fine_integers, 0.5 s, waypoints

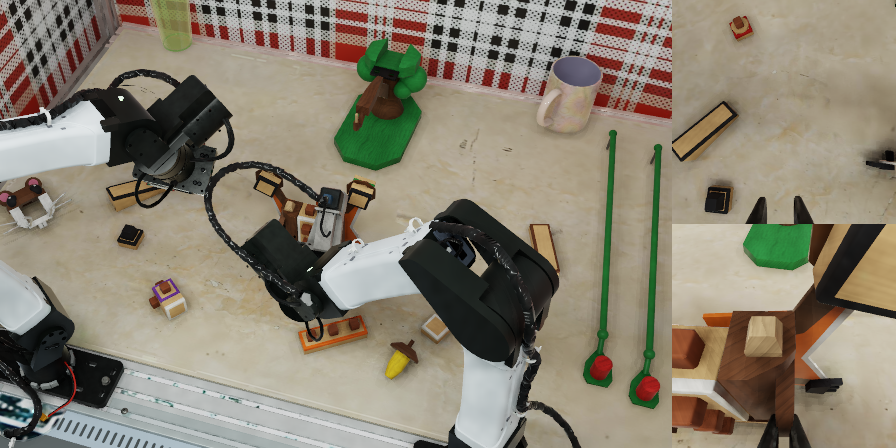R 257 -35 80, 86 1 -51, 3 -100 3, 8. L 280 194 153, 58 14 -80, 7 -99 -13, 18. Camera -397 -216 952, 62 17 -77, 27 -96 0
25710,-3456,7956,27269,622,15437,765,28002,19360,15343,-28552,-377,-9141,1752

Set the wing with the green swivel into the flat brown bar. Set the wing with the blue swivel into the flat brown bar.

25852,-3068,8256,27365,225,15621,0,28002,19360,15344,-28514,-436,-9145,1705
